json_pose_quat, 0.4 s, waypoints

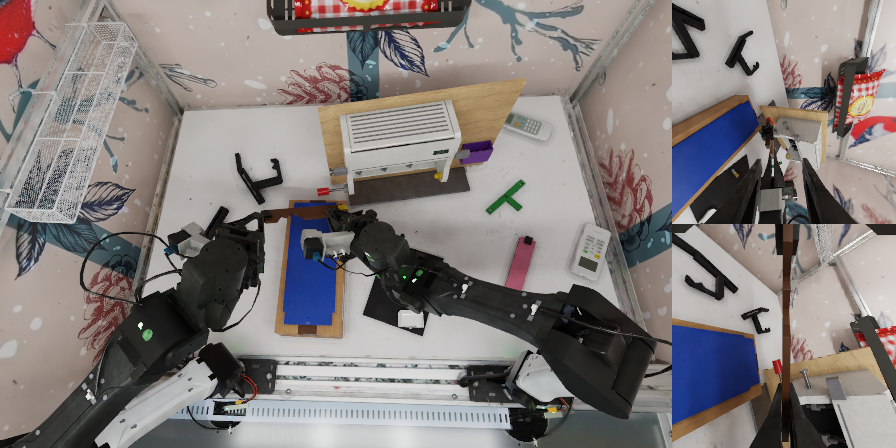R 306 76 188, 71 65 -27, 52 -23 83, 6. L 237 195 282, 87 -12 -49, 46 -19 87, 41. Camera 0 5 853, 39 8 -92, 3 -100 -8
{"right": {"position": [0.306, 0.076, 0.188], "rotation": [0.089, 0.506, 0.616, 0.598], "gripper": 0.006}, "left": {"position": [0.237, 0.195, 0.282], "rotation": [0.360, 0.684, 0.524, 0.357], "gripper": 0.041}}

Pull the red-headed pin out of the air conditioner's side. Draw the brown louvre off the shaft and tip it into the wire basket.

{"right": {"position": [0.309, 0.074, 0.189], "rotation": [0.101, 0.510, 0.608, 0.599], "gripper": 0.000}, "left": {"position": [0.236, 0.196, 0.268], "rotation": [0.338, 0.697, 0.523, 0.354], "gripper": 0.042}}
